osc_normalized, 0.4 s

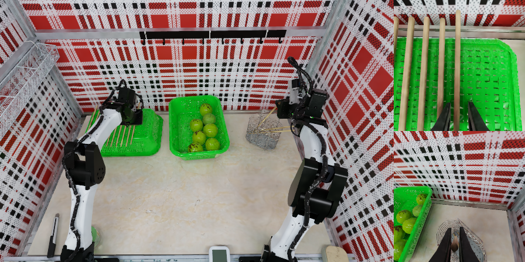R 541 -399 274, 89 26 -38, 20 -96 -18, 8. L 600 225 113, 56 1 -83, 1 -100 -1, 20. Camera -125 -70 903, 64 0 -77, -1 -100 -1

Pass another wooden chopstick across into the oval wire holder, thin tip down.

[0.000, 0.000, -0.006, 0.005, 0.007, 0.000, 0.36, 0.002, 0.003, 0.001, -0.003, 0.005, -0.011, 1.00]
